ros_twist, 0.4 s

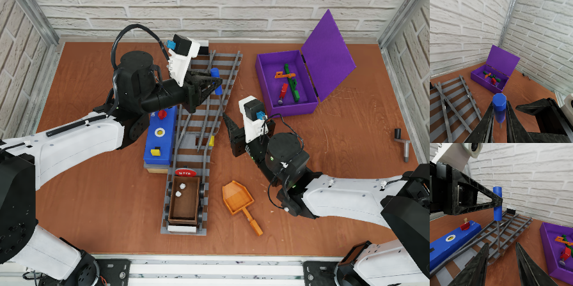R 344 -38 164, 86 49 -9, 50 -87 2, 43. L 400 9 215, 48 -86 -18, -79 -51 33, 17. Camera -6 6 716, 44 0 -90, 1 -100 0

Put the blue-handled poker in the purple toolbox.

right_twist: {linear: {x: -0.001, y: 0.001, z: 0.001}, angular: {x: 0.00, y: 0.00, z: 0.01}}
right_gripper: {position: 0.044}
left_twist: {linear: {x: 0.000, y: 0.000, z: 0.000}, angular: {x: 0.00, y: 0.00, z: 0.00}}
left_gripper: {position: 0.000}
